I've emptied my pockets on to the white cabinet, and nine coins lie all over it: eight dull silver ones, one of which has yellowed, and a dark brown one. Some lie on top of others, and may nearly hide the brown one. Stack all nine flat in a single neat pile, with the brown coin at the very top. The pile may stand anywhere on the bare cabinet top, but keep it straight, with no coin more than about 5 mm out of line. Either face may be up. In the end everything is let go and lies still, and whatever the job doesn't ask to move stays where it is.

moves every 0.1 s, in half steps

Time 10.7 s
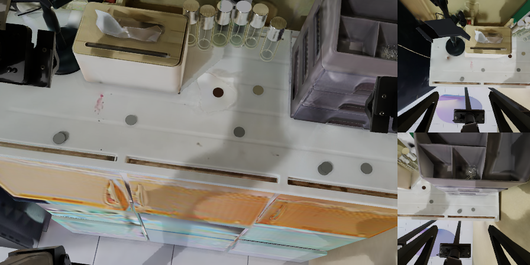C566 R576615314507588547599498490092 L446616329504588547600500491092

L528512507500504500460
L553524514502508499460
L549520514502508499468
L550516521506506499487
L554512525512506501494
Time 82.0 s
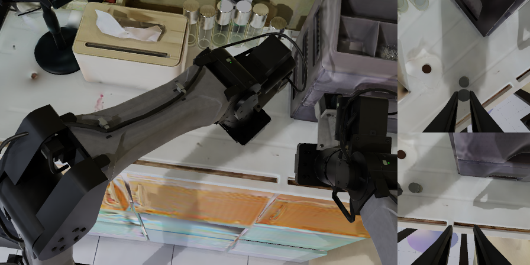C566 R558662311501592539600500497039 L529666328521595522567502426022

L508526507
L511522510
L512512512
L511514510
L509516509
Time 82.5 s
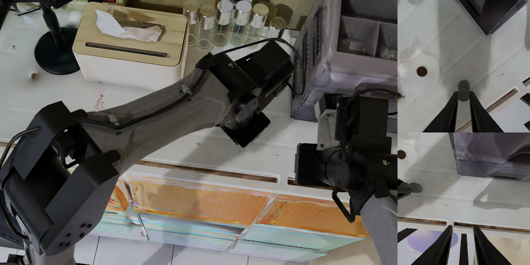C566 R558662311501592539600500497039 L530669329521595522567502426022

L508518507
L508514507
L507508505
L507504505
L504502505
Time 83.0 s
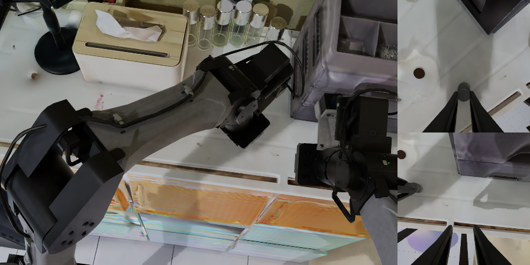C566 R558662311501592539600500497039 L530671329521595522567502426022

L504502505
L504502505
L504502505
L504502505
L504502505
L504502505
L504502505
L504502505
L504502503
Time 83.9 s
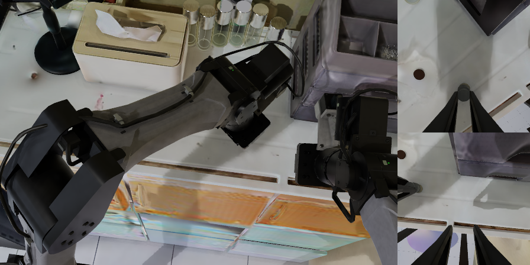C566 R558662311501592539600500497039 L531671330522595523567502426022

hold
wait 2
L500504500
L500504500
L500504500
L500504500
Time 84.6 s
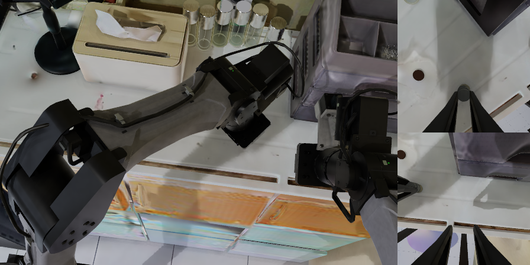C566 R558662311501592539600500497039 L531672330522595523567502426022

L500504500500500500519
L500502500500500500519
L500502500500500500512
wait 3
R491500504500496500500 L498480501
R480498509 L497460499
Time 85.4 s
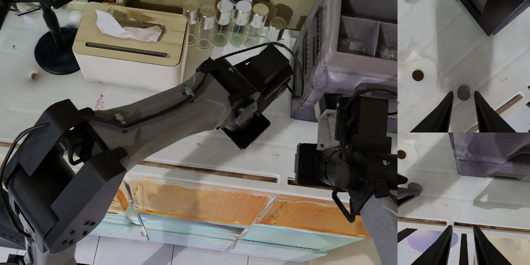C566 R558662311501592539600500497039 L531672330522595523567502426040

R468496522500490500500 L483442497500496500500
R460496532500486500500 L470426497500494500500
R456494548500484500500 L443428492502488499500
R455484559504484498500 L418424490503484496500
R452478567506484499500 L404428488503480496500
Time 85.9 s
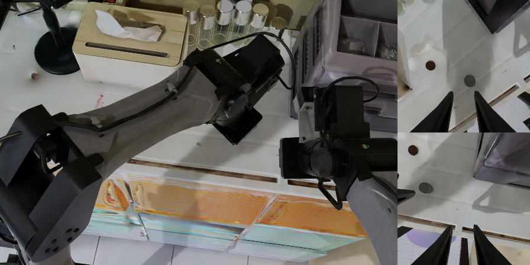C566 R551664315497593537600500508039 L524665330521595524571502429040

R468480553506490499500 L425448487502486499500
R468482553506488499500 L424468485498486501500
R462486556504486500500 L418478482499486503500
R450484566504480500500 L399478479498482501500
R459486553504484500500 L425470487502486499500
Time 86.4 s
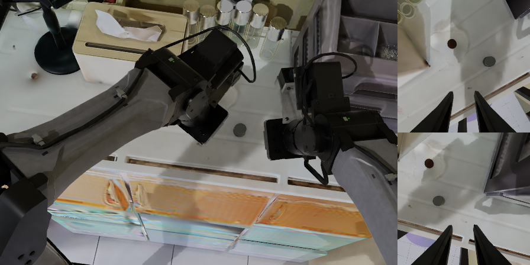C566 R545663323494593537599500515039 L509663329518595525578502438040

R455484555506482499500 L428468488504486498500
R448484558504478500500 L423476483502488499500
R434484571504472500500 L406482479500484500500
R449488555504478500500 L429476485502488499500
R448490554504478500500 L432476484502490499500
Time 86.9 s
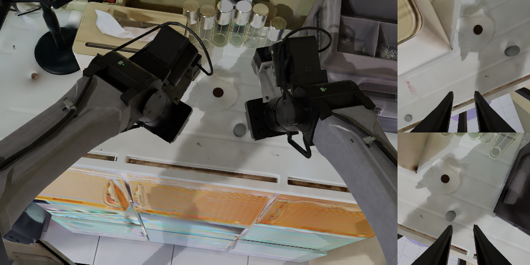C566 R537661332490592537597500526039 L495661328516595528585502448040

R443490556504476500500 L427482482501492502500
R430490571504470500500 L409488477501490502500
R444494554503476501500 L431484480500494500500
R443498552503476501500 L434484478499496498500
R440500555503474501500 L432486477498496496500
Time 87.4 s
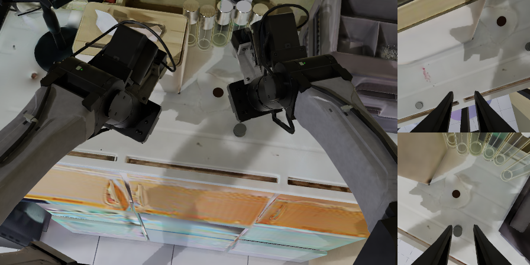C566 R528660341485591538593500537039 L481661328512595530590502456040

R428502568503470501500 L416492472498494496500
R435518560500474500500 L409490472500492496500
R447530547497480499500 L416490472499496494500
R458536538497484499500 L420492472499498494500
R473536531500490500500 L423498473499498494500
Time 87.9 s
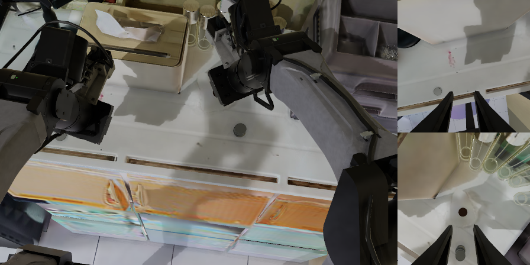C566 R520665350482592535588500547039 L461662326510594532595501469040

R483534526500492500500 L427502473499500494500
R492530521500496500500 L435502476500500496500
R494530516 L458496478502504495500
R492528511 L473500484503508496500
R492524506 L481504489505508497500
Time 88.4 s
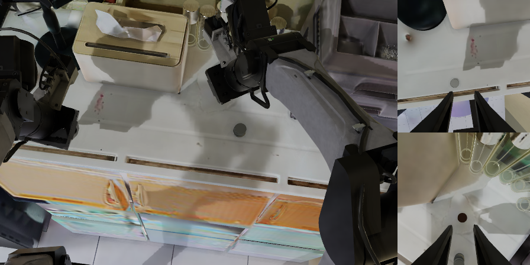C566 R519666352481591536588500548039 L448665324509595530597499475040

R492524506 L481506493505508497500
R493526503 L482504500505506497500
R493526503 L485500505508506498500
R493526503496496500500 L494498505508506498500
R492526502496496500500 L500504504504506500500
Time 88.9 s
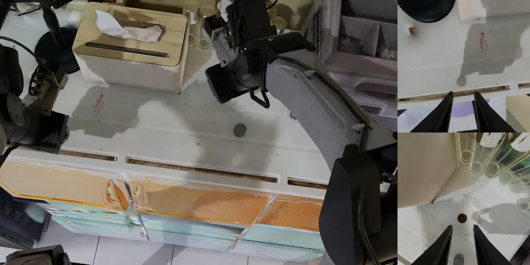C566 R519666352481591536588500548039 L443668323508595531597499476040

R492526502496496500500 L503504505504506500500
R494526501495496498500 L501508506504504503500
R494526501495496498500 L500510504502502504500
R494526501495496498500 L498506505
R494526501495496498500 L498502505
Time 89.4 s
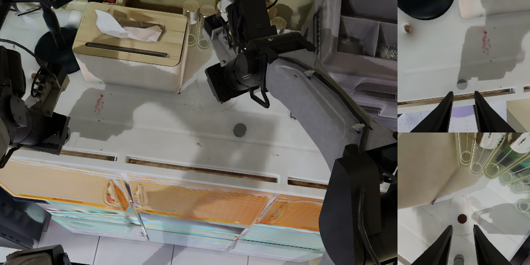C566 R519666352481591537588500548039 L443670324508595531597500476040

R494526501495496498500 L497496504
R494526501495496498500 L498496501
R494522501 L500496500
R494514501 L500496500
R496504502 L500496500
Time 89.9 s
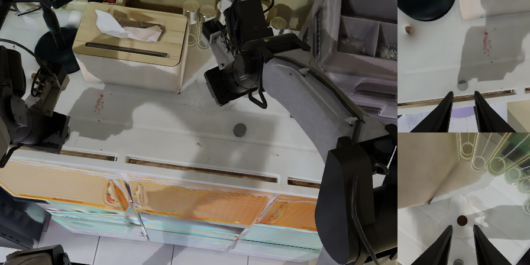C566 R519669352481592534587500549039 L443671324508595531597500476040

L500494500
L499494498
L500494500
L500494500
L502494499
L502496499
L502494499
R497506499 L500504500
R497512499 L501510502
R497518499 L502516504
R498522496 L501516506
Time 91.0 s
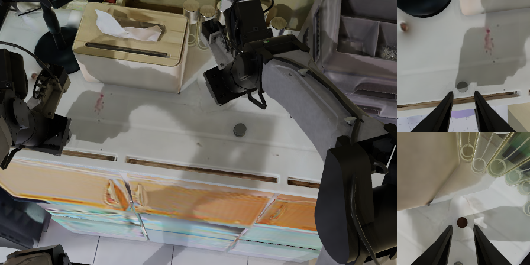C566 R519670353481592535587500549039 L443673324507595530597500476040

R500518496 L501508506
R499518498 L499506507
R498518501 L500508509
R498520501 L501510506
R499516498 L500506504
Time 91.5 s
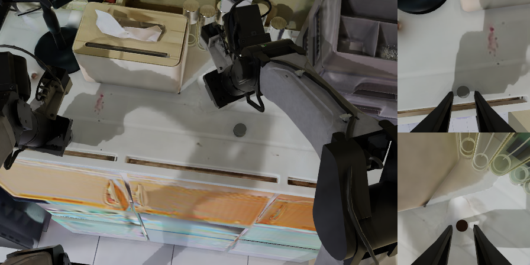C566 R519673353481592535587500549039 L443676325507595531597500476040

R501510497 L500500504
R499506498
R500506496
R500506496
R500506496
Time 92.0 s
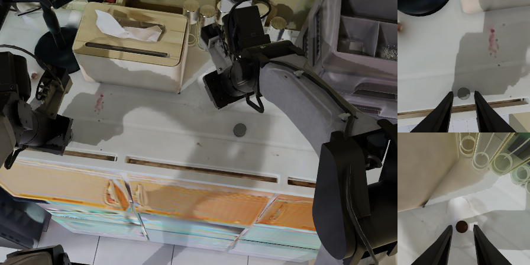C566 R519674353481592535587500549039 L443676326507595531597501476040

R500504496
R500504496
R500504496
R500504496
R500504496
R500504496
R501504497
hold
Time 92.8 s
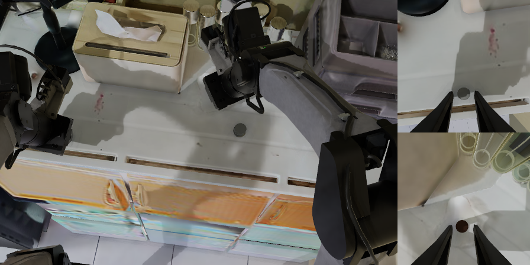C566 R519674353481592534587500549039 L443676326507595531597501476040

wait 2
R498504501 L502504499
R498510501 L502510499
R498512501 L502512499
R500512500 L502514499
R498508501500500500475 L501514497497500499476
R499508498500500500475 L500514496497500499476
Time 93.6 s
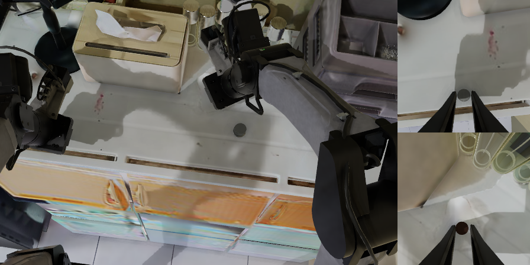C566 R519675353480592535587500549025 L443676326506594534597502475025

R501508497497500499487 L501514493496500500487
R501508497497500499493 L501514493495500498494
R502508495497500499493 L501514493495498498494
R502508495497500499493 L501514493495500498494
R505472491497502499490 L507478492495500498504
R507436488497506499490 L512440492496502500500
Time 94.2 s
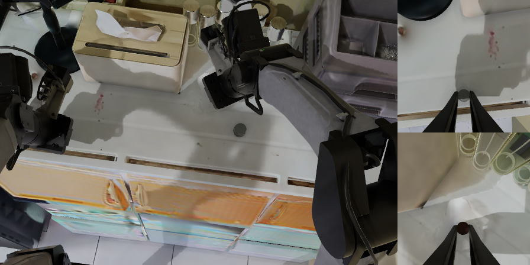C566 R519675353480592535587500549022 L443675326506594533597502475022

R524422471497512499504 L539426493496508500500
R537410458500518500500 L558420501498512501500
R550404447502522499490 L573434496497512499500
R558418437504524498490 L577456490493510499500
R569446427498528496504 L575464491493508499500
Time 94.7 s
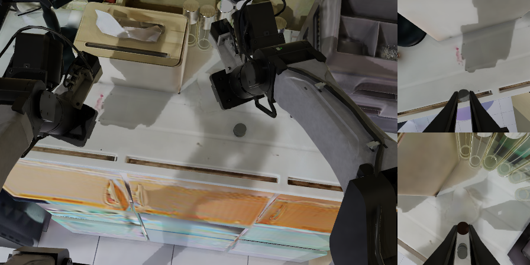C566 R522663346481591537590502543022 L458665326511594532592502462022

R578466423496530495500 L576466497496508500500
R563474446497524495490 L549472501
R561468447502524495490 L550478503496502502500
R564462443505526496504 L555484505495502503500
R576460431505530496500 L576482506495508503500
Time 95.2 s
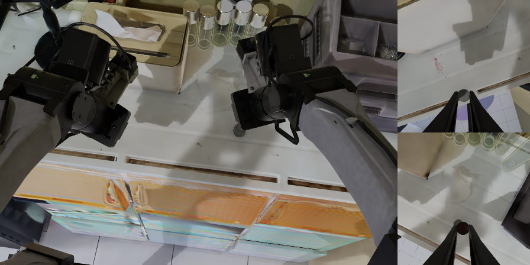C566 R532661335486592537595502531022 L472661326514594530588502453022

R562460448505524496490 L553484508
R562464448504524494490 L551484509498502501500
R565472440502526495504 L557484508496504502500
R577476424501530493500 L578482509499510503500
R562474439502524495490 L558484510498506501500
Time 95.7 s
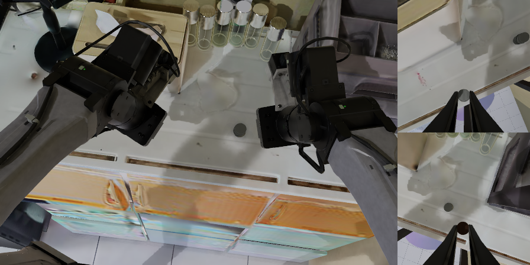C566 R542657325492591541598501519022 L487660326517595528583501444022

R558476441504524494490 L553486510499504503500
R561486438502524495504 L560484514499504503500
R572490423499528494500 L578482514499510503500
R560486440499522494490 L560486509499506503500
R549494450499518494490 L555490509499506503500
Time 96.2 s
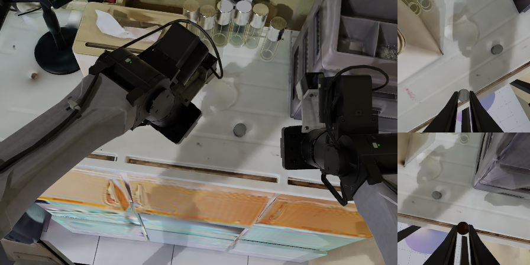C566 R551655316497590544600500507022 L501658326520594526578501437022

R545510454497516495504 L560490509497506504500
R548518448496516495500 L579488511497510504500
R539506461498512496490 L558490510499506503500
R523508478499506498490 L555494509497506504500
R509516491497500499504 L560496509497506504500
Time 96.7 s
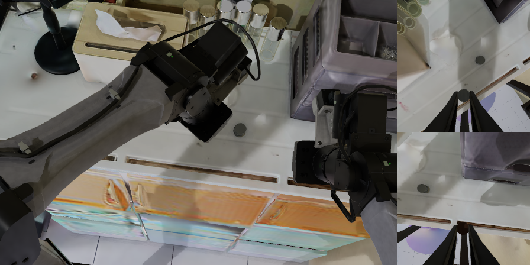C566 R556660311501591541600500499022 L514657327522594524572501431022

R505524496496498500500 L574498511499510503500
R504516505498498501490 L559500507499508503500
R503506507 L544508508497504504500
R505496506504500500504 L535510512
R504492505 L535514512497500504500
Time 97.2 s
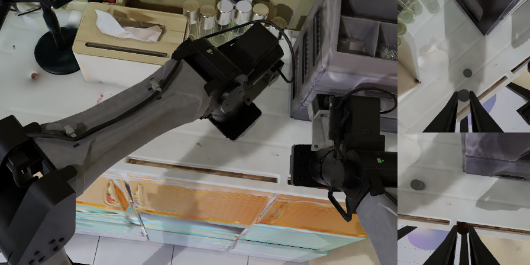C566 R556663310500593538600500500022 L525659328523595522567501426022

R505494502504500498490 L533514509
R505494502 L527510509
R504494500504500498504 L519508511
R506494499 L512510512
R506494499504500498490 L511514515
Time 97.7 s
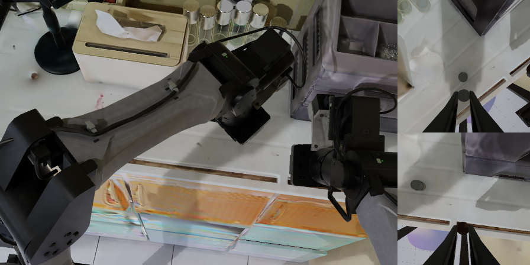C566 R556663310500593538600500500022 L528661327523595521566501425022

R504492500 L511518515
R505492502504500498504 L511522515
R505492502 L509520514
R505490502504500498490 L506520513
R505492502 L505518511
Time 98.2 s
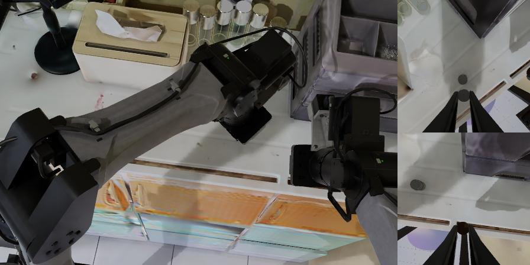C566 R556663310500593538600500500022 L529662328524595522567500425022

R505492502504500498504 L503518510
R505490502 L503518510
R505492502504500498490 L503518510
R505490502 L503518510
R505492502504500498504 L502518508
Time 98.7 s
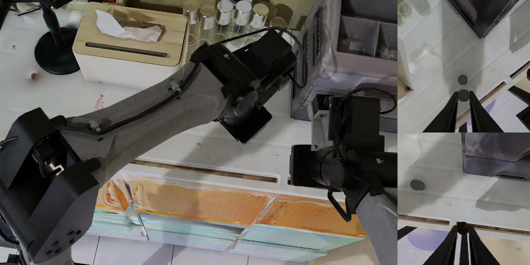C566 R556663310500593538600500500022 L530662328524595522567501425022

R505490502 L502518508
R505490502504500498490 L502514508
R505492502 L501510506
R505490502504500498504 L501508506
R505490502 L501510506
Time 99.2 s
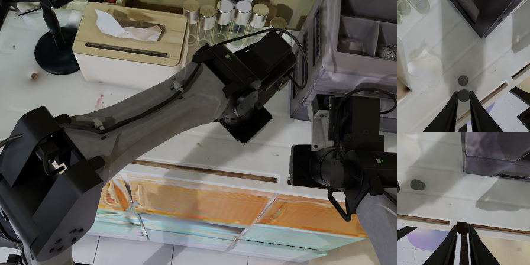C566 R556663310500593538600500500022 L530663328523595522567501426022

R505492502504500498490 L501510506
R505492502 L501510506
R505490502504500498504 L501510506
R505492502 L501510506
R505492502504500498490 L501508506
